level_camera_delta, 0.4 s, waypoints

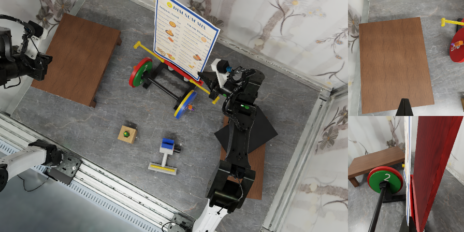R 91 845 302, -80 19 56, 59 18 79, 1. L -389 728 309, 26 82 51, 90 0 -45, 0. Camera 1022, -1 98 18, 100 1 0

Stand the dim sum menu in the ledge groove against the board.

R507518501498498502499 L500500500500500500500
